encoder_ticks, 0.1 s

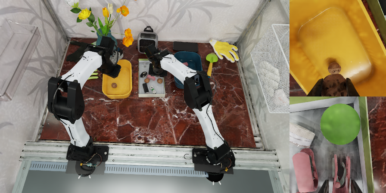R joints 37 142 122 -56 12 37, 467 -37 23, 32 -5 -95, -10 -100 2, 30. L joints -13 106 86 -55 4 11, 395 203 115, 26 -12 -96, -42 -91 0, 30. Camera -130 27 891, 45 1 -89, 3 -100 1
2464,3658,3440,1408,2187,2474,30,1898,3252,3032,1421,2089,2175,30

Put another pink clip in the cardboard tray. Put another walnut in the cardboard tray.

2463,3654,3436,1410,2182,2474,34,1898,3252,3032,1421,2089,2175,0
